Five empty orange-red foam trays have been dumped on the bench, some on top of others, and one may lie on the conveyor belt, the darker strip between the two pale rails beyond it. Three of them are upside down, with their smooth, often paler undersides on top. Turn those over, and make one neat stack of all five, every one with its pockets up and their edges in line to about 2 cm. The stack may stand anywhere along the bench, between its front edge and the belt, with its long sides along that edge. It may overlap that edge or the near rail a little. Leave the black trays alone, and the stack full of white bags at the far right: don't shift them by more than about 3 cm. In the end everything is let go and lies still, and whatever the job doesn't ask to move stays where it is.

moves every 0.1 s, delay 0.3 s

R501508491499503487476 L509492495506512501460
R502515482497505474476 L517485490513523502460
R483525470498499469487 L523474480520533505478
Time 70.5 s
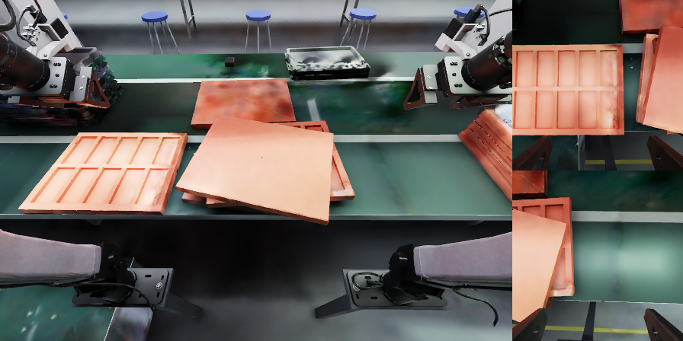C553 R589570341498589546600502500092 L412569343502587549600499497092

R472525464502495468500 L526463472526537508500
R466527462506490471500 L527457469531538511500
R465528464508488474500 L529459468532538513500
R468527467512486478500 L528468468528534514500
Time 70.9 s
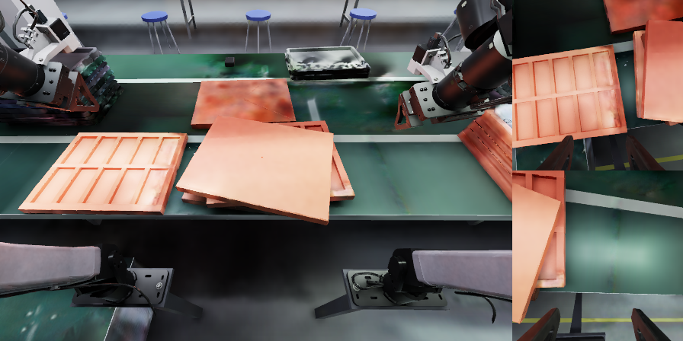C553 R581579334513591540598482509068 L415567339508583555598504480051

R470526469514485481500 L528474468524531514500
R471525471518483484500 L521477475519523514500
R471524472520482486500 L513479481515517512500
R467527472523479486500 L511486488509512507500
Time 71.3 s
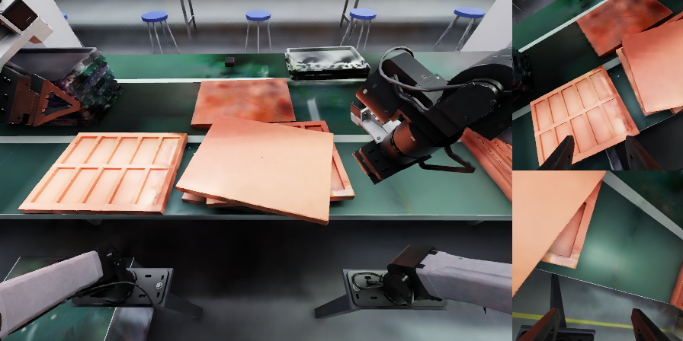C553 R564592320523585547584459535068 L420556328517567573586526456050

R463529472525478486500 L510491492505509503500
R461534474527478484500 L513493494503508501500
R461536475530479483500 L512494494503506499500
R468538481531480483500 L511494495502505499500
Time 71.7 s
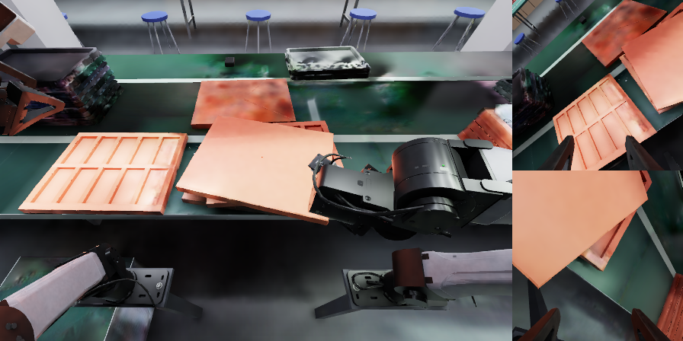C553 R549604306517575564560441553068 L420550323517558579576543452050

R473537485530479485500 L511494495502504498500
R488530498525484485500 L510495495502504498500
R499523507521487484500 L507496496501503499500
R502508510515492490500 L504498497
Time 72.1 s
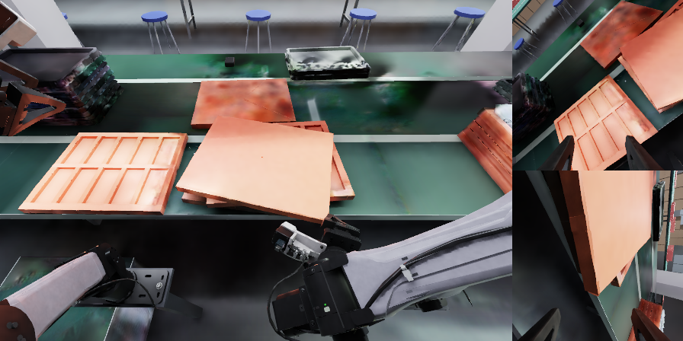C553 R537621295514553584524416549068 L421550323518558579574545450050

R500497508510494494500 L502499499
R497490506507495498500
R499489505507496498500
R500489505506496497500
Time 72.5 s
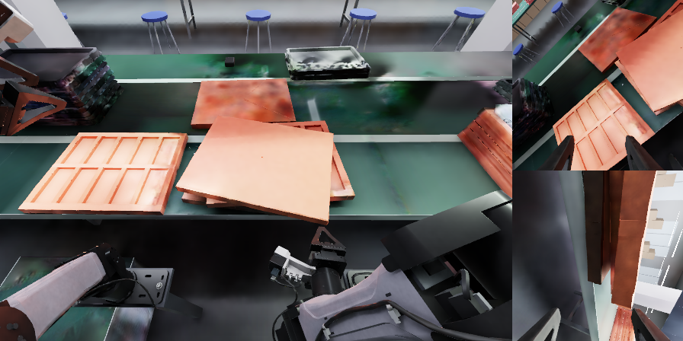C553 R537631295512537592506407537068 L423549321522557580573545448050

R501489505506497496500
R502490505505497495500
R504491504504498495500 L498501500
R505493503503499494500 L498501500
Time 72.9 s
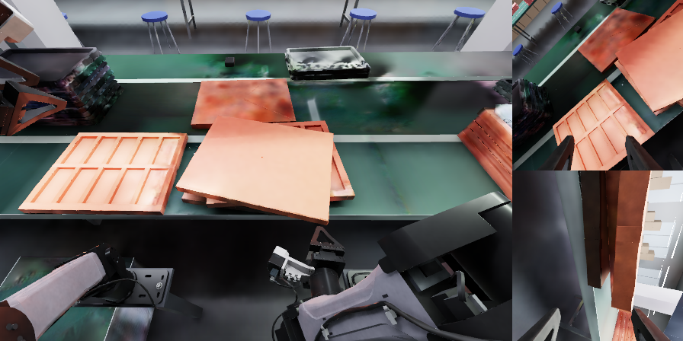C553 R536631295509536593508407535068 L424549321522556580573545448050

R504495501502500495500 L498501500
R503497501501500497500
hold
hold
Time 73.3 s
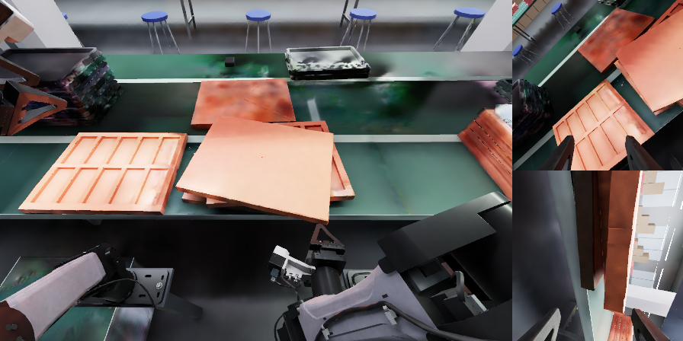C553 R536629296508532594505405532068 L424549321522556580573545448050

hold
hold
R501501512
R501501524
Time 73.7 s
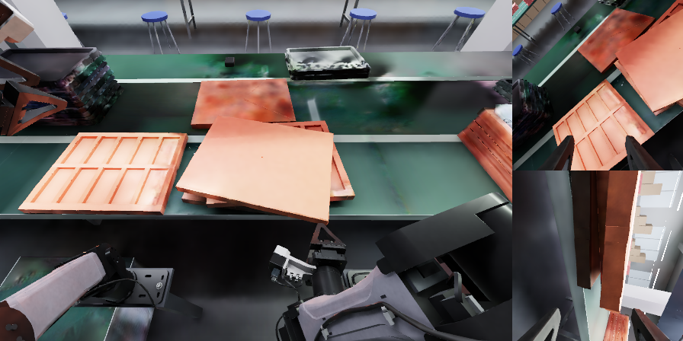C553 R536628297508531595503405531068 L424549321522556580573545448050

R500501533
R493501534499499505500
R487501528499496506500
R484502522500495506500
R481501513501494506500
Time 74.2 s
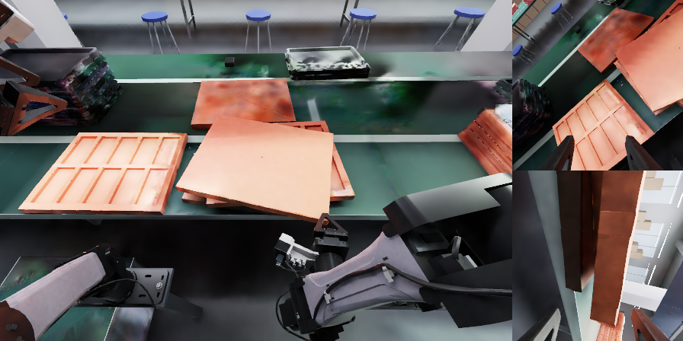C553 R541628304514531594500405531068 L424549321522557579573545448050

R480500507501495506500
R481499503502496506500
R485498502502498507500
R488497502502499508500
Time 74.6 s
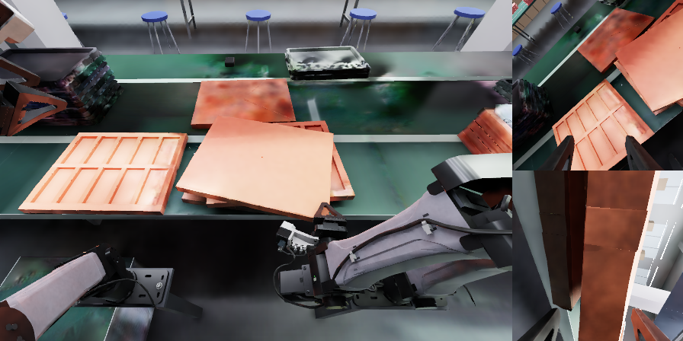C553 R541629311512532594498405533068 L424549321522557579573545448050

R488498502501499508500
R490498502501500508500
R492498501501500507500
R494499501501500505500
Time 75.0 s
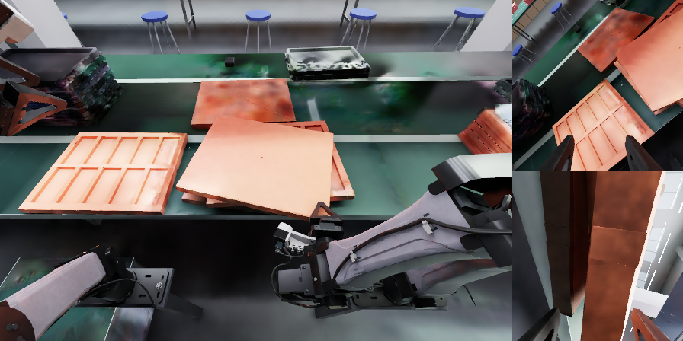C553 R540629311510532594497405532068 L424549321522557579573545448050

R496499500500500504500
R498499500
hold
hold
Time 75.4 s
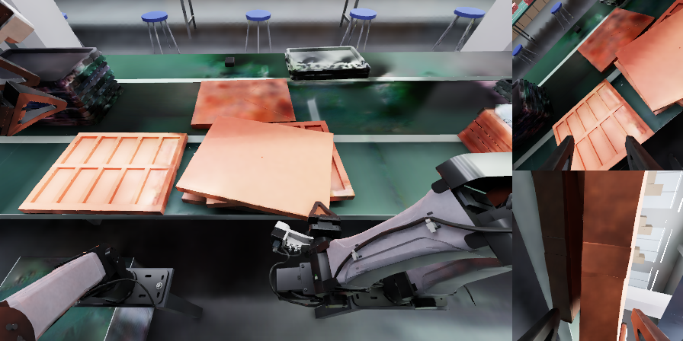C553 R538629311508531595502405531068 L424549321522557579573545448050

hold
hold
R501501500500500499460
R501501500500500499460
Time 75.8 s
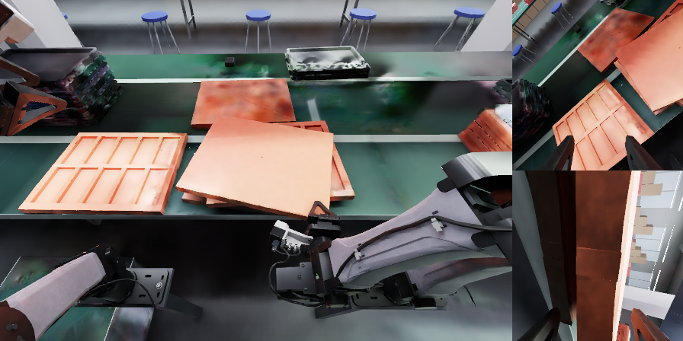C553 R537628311508531595504405531068 L424549321522557579573545448050

R503482503504499496460
R505467504507499493466
R508450505507499490467
R509441505506499487470
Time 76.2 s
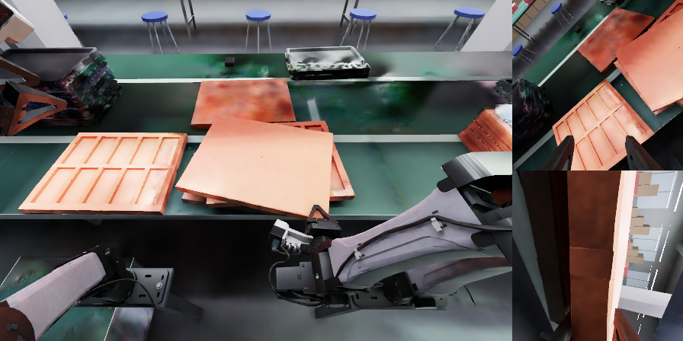C553 R537627312507529595504404529034 L424549321522557579573545448050

R507430506505499489472
R506423506505499490474
R498420506504500498476
R489418506503501509476
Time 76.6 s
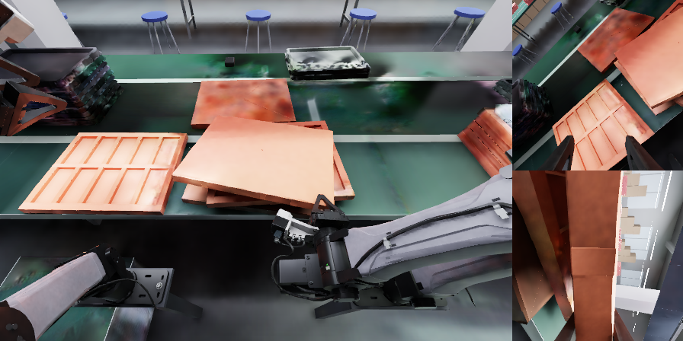C553 R538613313507522597503403522026 L424549321522557579573545448050

R482418508500503519477
R479419508497504526490
R479420510492504534490
R480422511488504540490
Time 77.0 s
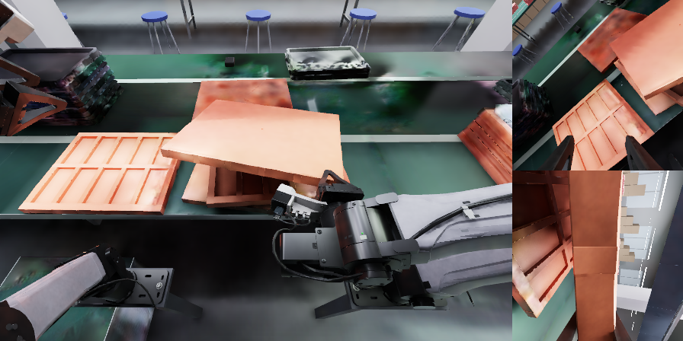C553 R536591315507523597507403523024 L424549321522557579573545448050

R481428511484501544490
R480433509482499547490
R474443506479494548490
R466449504478490550490
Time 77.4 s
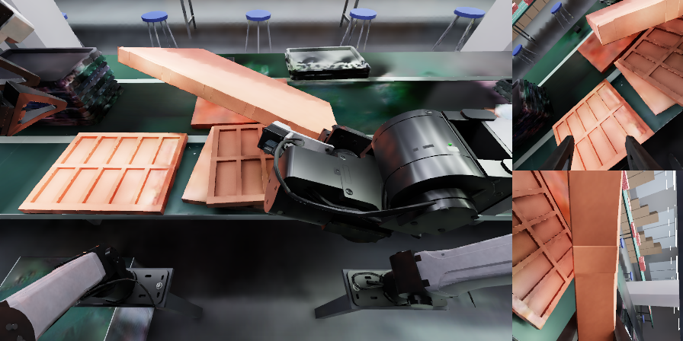C553 R529567319503535594540414531024 L424549321522557579573545448050

R456458502476485550490
R446461500476482550490
R437463498476479550490
R431461497476477551490
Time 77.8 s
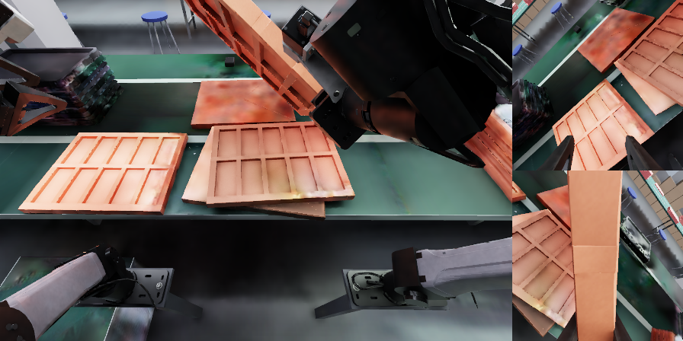C553 R527551322485552584570445546024 L424549321522557579573545448050

R431460496476475551490
R433455495477474551490
R437452495478472550490
R440449494479471550490
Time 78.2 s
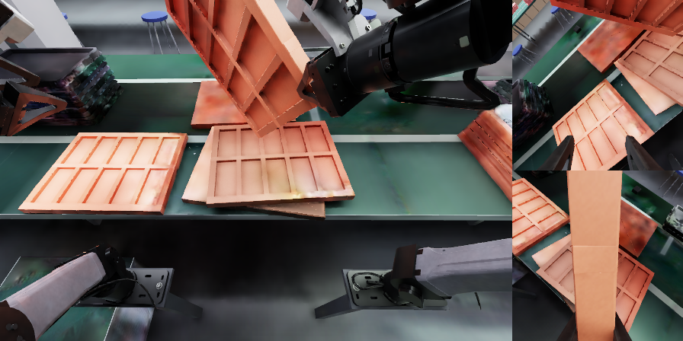C553 R519549324458564564577487563024 L424549321522557579573545448050

R445448498481469548490
R449451500483468546490
R448478512488472536490
R447504521491476527490
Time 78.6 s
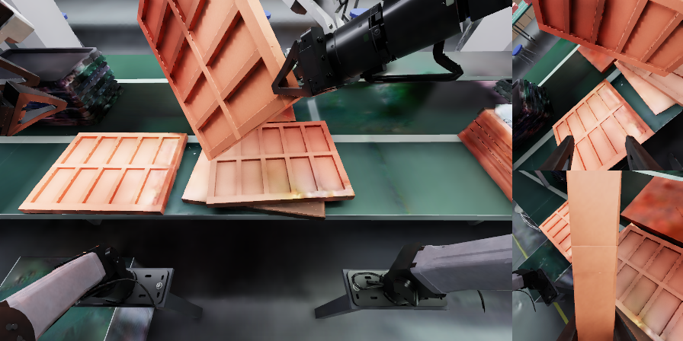C553 R510550326434563541569528567024 L424549321522557579573545448050

R442521511492474520490 L501506519505509503500
R440528500492472517490 L502511538509518507500
R450526498491476514490 L505525551507525508500
R460525500490481512490 L510530557506530507500
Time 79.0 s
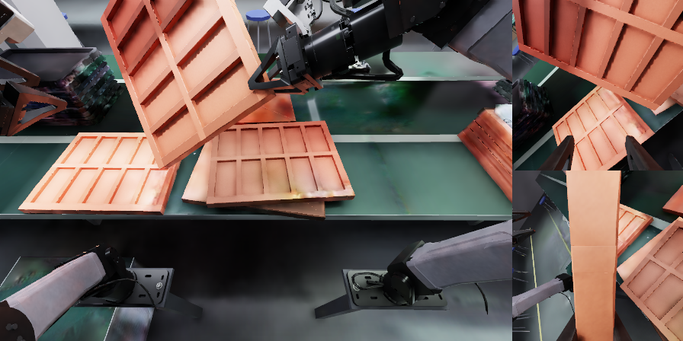C553 R498556333415551514548562563024 L424549322522557579573545448050

R470504498496485513490 L514533546503525503500
R477488496501487515490 L518532534501518499500
R481474494505489517490 L516514518504512499500
R482469493506489517490 L512495509508507499500
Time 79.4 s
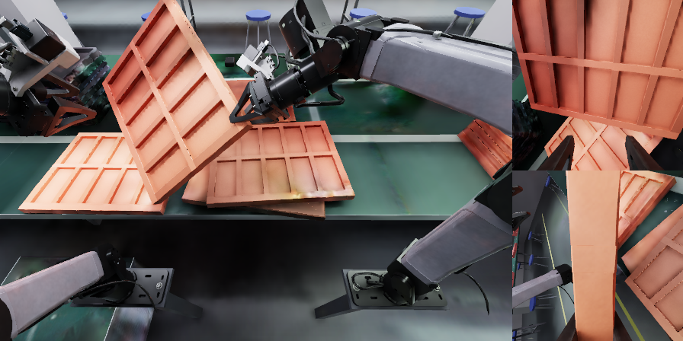C553 R489574336416553496543572554024 L423561332533561572561544434050

R483470494506489517490 L507487507509505500500
R483471493506490516490 L507488505507504499500
R484472494506490515490 L508489503506504499500
R486476495505491513490 L508490503506504498500
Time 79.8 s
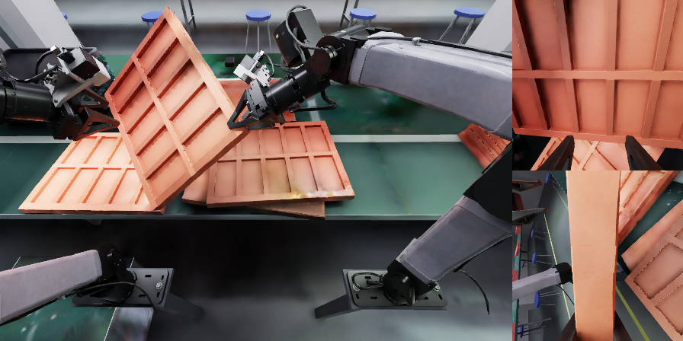C553 R488579336416554492543574552024 L426572340542565563553539424050

R489480495504493510490 L507491502505503499500
R492484497504495508490 L505493501504502499500
R495488499503496506490 L503495499
R497492500502498503490 L501497498
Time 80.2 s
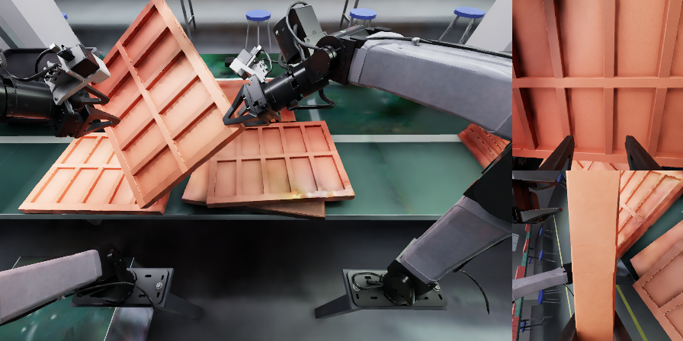C553 R485575335412547489534576555024 L427571341544563564551541425050

R499496501
R500498502
hold
R500503501
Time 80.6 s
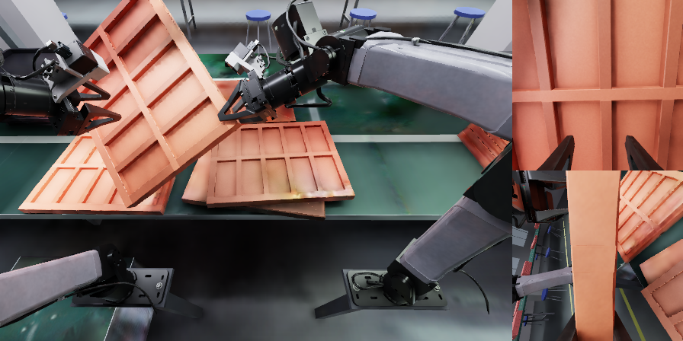C553 R483572334410542487527577558024 L428569341545560566550544425050

R501504501
R501503501
R501502500
R501502500
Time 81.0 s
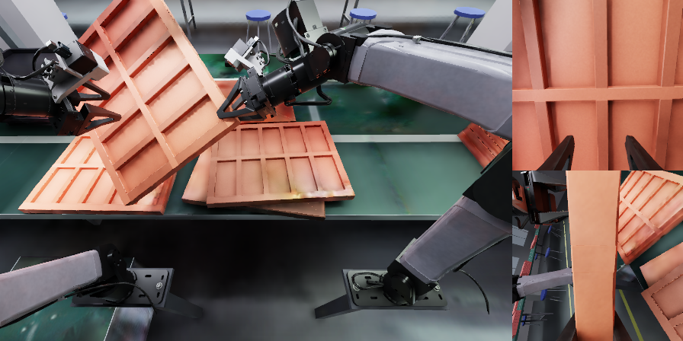C553 R483571335410541487526576559024 L428569341546560566550544425050

R501502500
R501502500
hold
hold
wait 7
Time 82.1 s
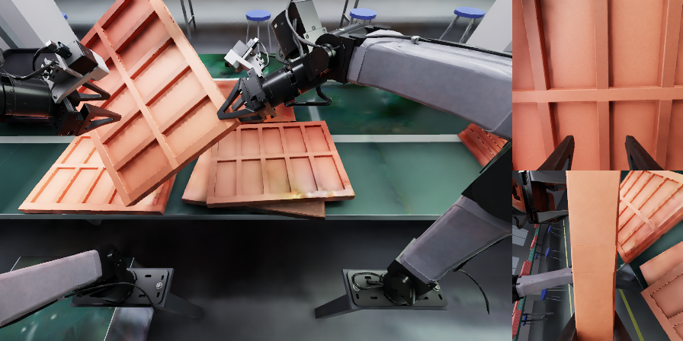C553 R483571335410542486527577558024 L428569341546560566550544425050

hold
hold
hold
hold
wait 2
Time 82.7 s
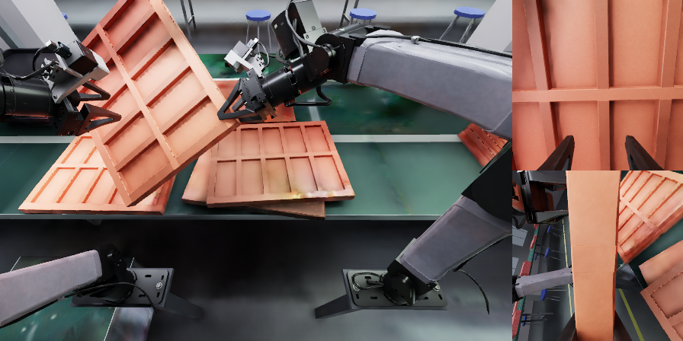C553 R483571335410542487527577558024 L428569341546560565550544425050

L503510506499500499500
L506520511
L506524516499499498500
L505519520502498498500
L501509520504497499500
L500505519504497499500
L499500516504497500500
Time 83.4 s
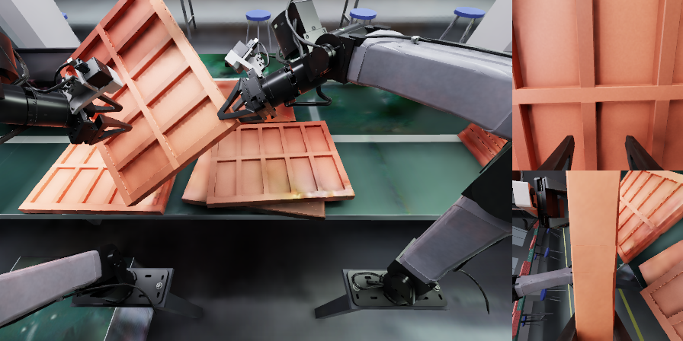C553 R483572335410542487528576558024 L430577342548563561549538422050

L499500514504497500500
L499499511503498500500
L498498509502498500500
L498496508502498500500
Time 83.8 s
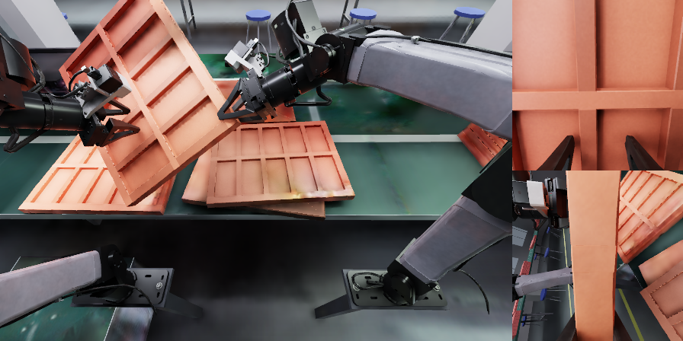C553 R483572335410542487528576558024 L431581345548561562551539423050

L498496508
L498496508
L499497507
L499498505501499500476
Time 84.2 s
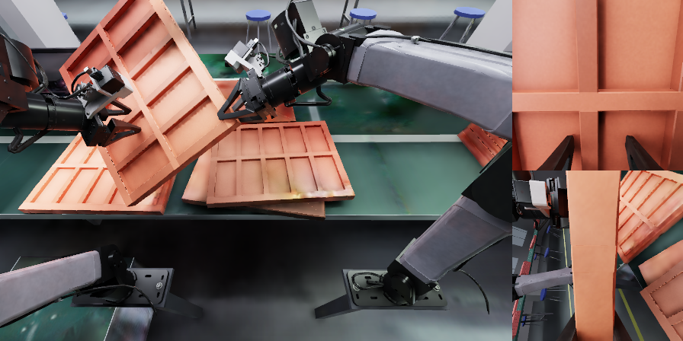C553 R483572335410542487528576558024 L431581346548561563551539423050

L499498503501499500476
L499499502501500500488
hold
hold
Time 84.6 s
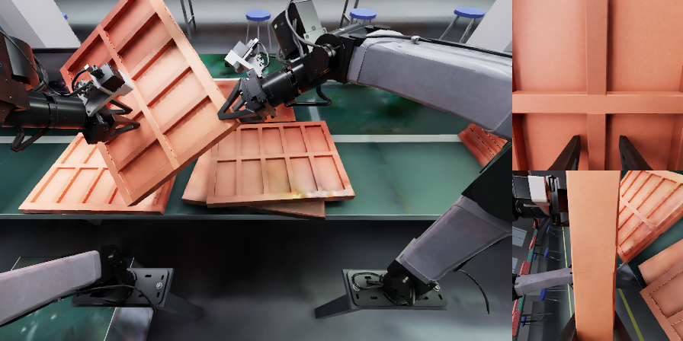C553 R483572335410543487528576558024 L431581347547560564552540425032

hold
L500499499500500500474
L500499499500500500474
L501499499500500500486
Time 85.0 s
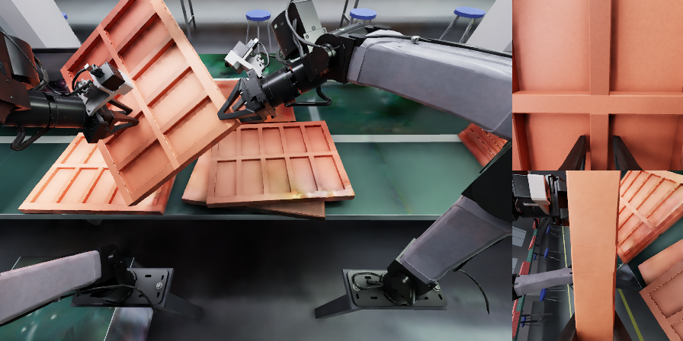C553 R483572335410543487528576558024 L431581348547560565552540425026

L501499499500500500486
L500499499500500500486
L500500499
L501499499
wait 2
R500499499500500501527
R500499500500500501527
R500499499500500501520
R502503499
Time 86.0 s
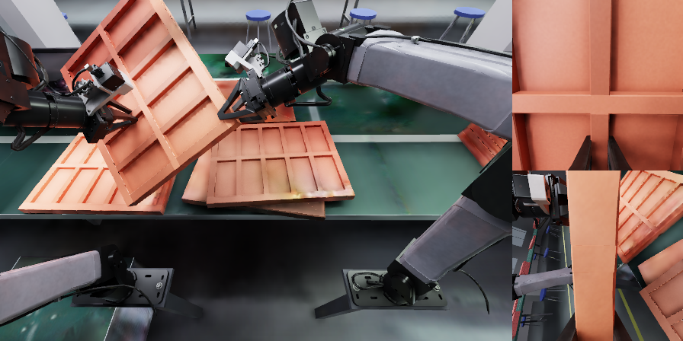C553 R483572335410543487528576558027 L431581348547560565552540425015

R503505499498501497500 L501498500
R503505499498501497500 L501498500
R517504493495499496505 L501498500
R531502488492497494505 L501498500
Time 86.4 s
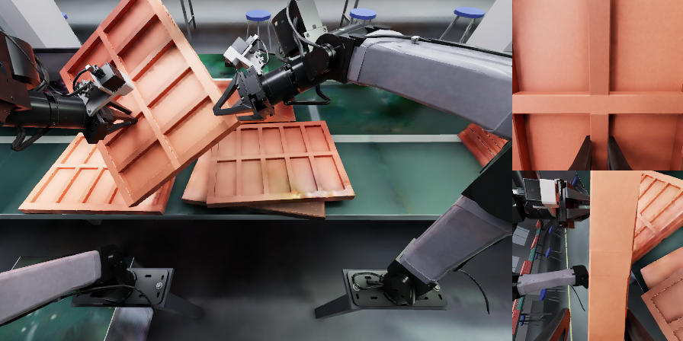C553 R483570335409540487525576560049 L431581348546561565553540425015

R542494491493497495500 L501498500
R547483497496499498500 L501498500
R542476504501501501500 L486506503498492502490
R534476505504501502500 L471514505494483504490
R521484501 L459525505487473502490
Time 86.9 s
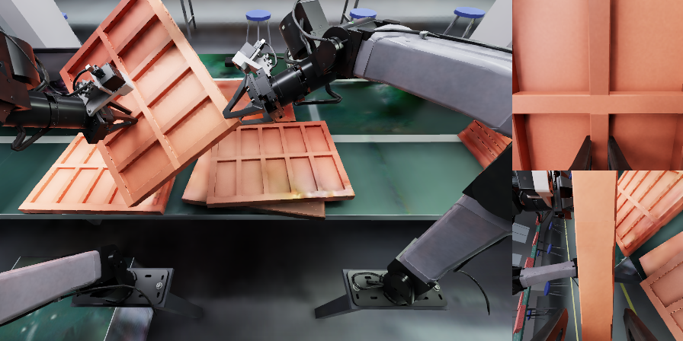C553 R489571335411543484527578557054 L431581348546561565553540425015

R512492497 L452534505482466499490
R507498494 L451542503478462496490
R506499495 L451547501476460494490
R505498496 L452550496476459494490
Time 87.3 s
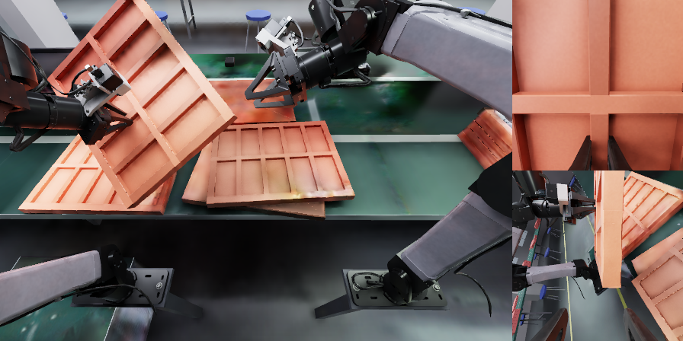C553 R498564338410541488527575560054 L425584348537565567562536430015

R505498496 L451552492476458495490
R505498497 L449552492474459496490
R504499498 L447552493473459498490
R502498499 L446550506475464499490
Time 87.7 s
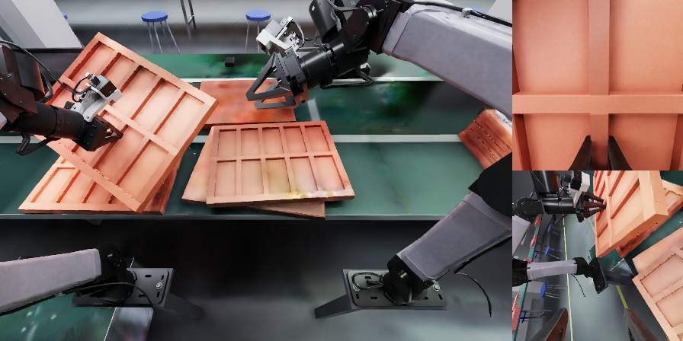C553 R499564337410542487526576560054 L413595348518577560586518451015

R501498499 L447543518479469500490
R500498499 L458538520487479502490
L469538515492486503490
L483537498492492502490
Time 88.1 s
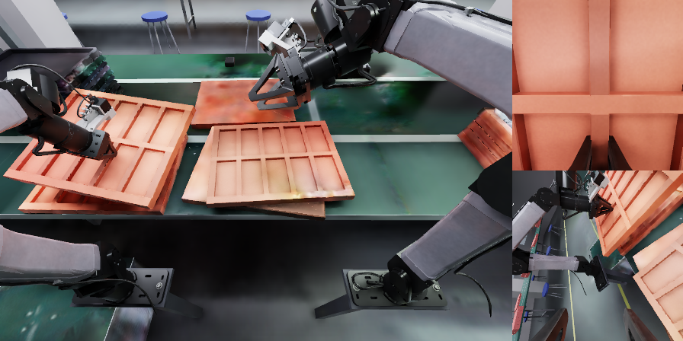C553 R500564337410542486527577559054 L402610347506590543598504479015

L492540487490495501490
L494533484491496501490
L493523488493497502490
L490513494496497503490
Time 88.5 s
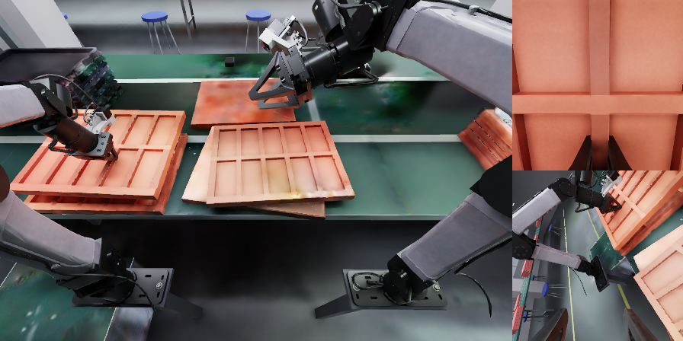C553 R500563337410542486526576559054 L395623352503595532600499494015

L489510496497498504490
L490510495496498503490
L491510494496498503490
L492510494496498503490
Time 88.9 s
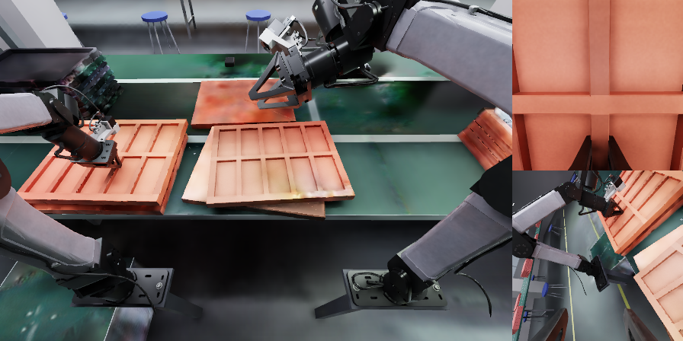C553 R500563337410542486526576559054 L395627350504596529600497495015

L495507495497499502490
L497504497
L499502499
hold
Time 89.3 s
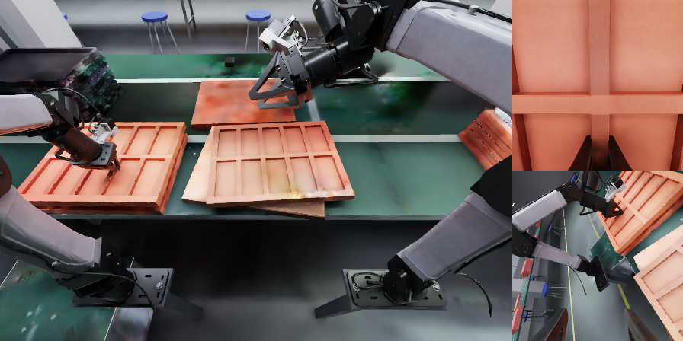C553 R500563337410542486526576559054 L393629349501596527600500497015

hold
hold
R524507493498505493496 L500506499
R547514485496510487500 L500511498
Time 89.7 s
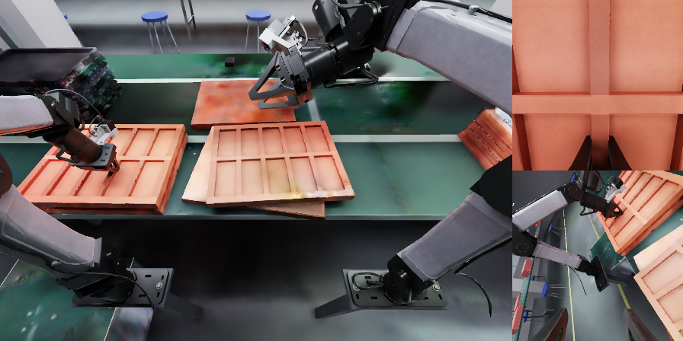C553 R500563337410542486526576559054 L393630349500597526600500497015

R567511474500514482500 L500511498
R574506465506516479500 L499508500
R559505468507513481500 L499503502
R544509475505511483500 L500502501
R526517489500507486500
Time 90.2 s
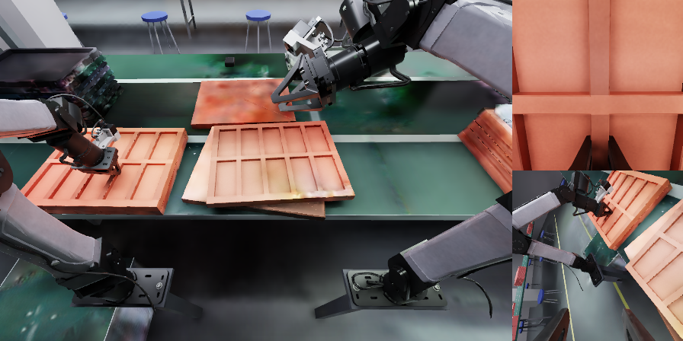C553 R513563333412548496537574557051 L393633348500597525600500497015

R515523498496504488500
R510522502495503491500
R508519502495502492500
R507517502495502493500
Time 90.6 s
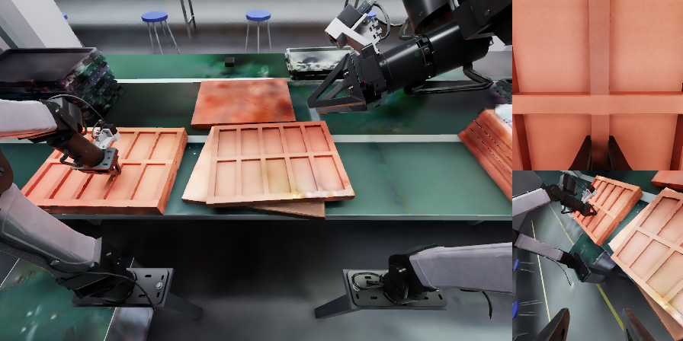C553 R525559325417555510549563560051 L393633348500597525600500497015

R506516502496502494500
R505514503496502495500 L500501501500500500526
R503511503497501496500 L500500501500500500526
R502506502498501498500 L501500501500500500520
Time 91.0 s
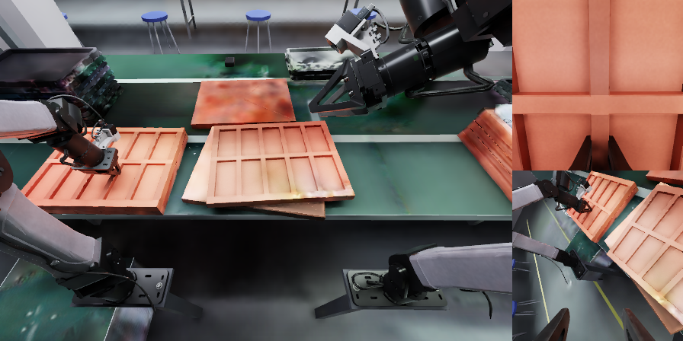C553 R526561325419558510552562559051 L393633348500597525600500498015

L503501497
L503501496
R499498499 L502501495
R499498499 L505485483492498498500
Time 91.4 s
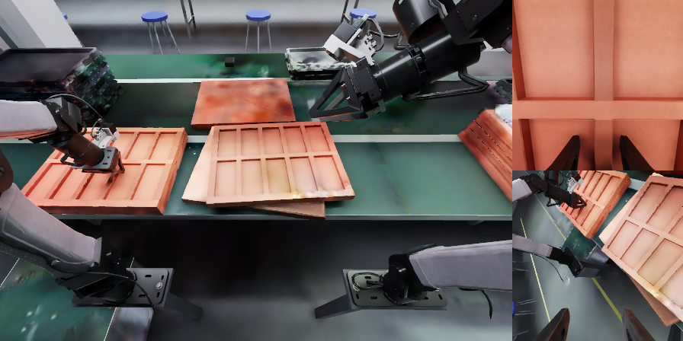C553 R527564326422562509555562556051 L392633350499596527600501498039

R499498499 L509468471486496496500
R499498499 L525457483488494498510
L540451500493492502510
R499498499 L565463504494493503505
L577474501493493503500
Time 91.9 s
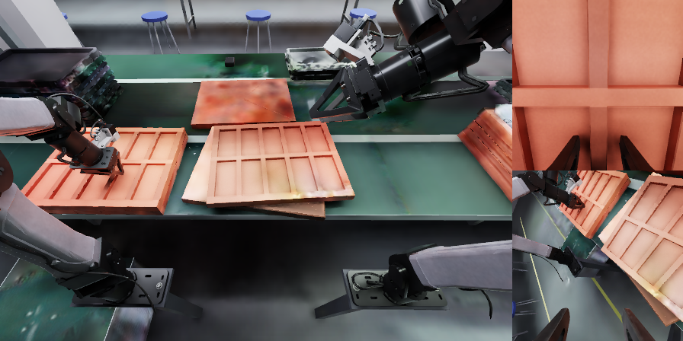C553 R527564326422562509555562556051 L393630347501598521600499499042

L579483497493492502500
L576485498494491502500
L575487501496491502500
L575491502496491502500
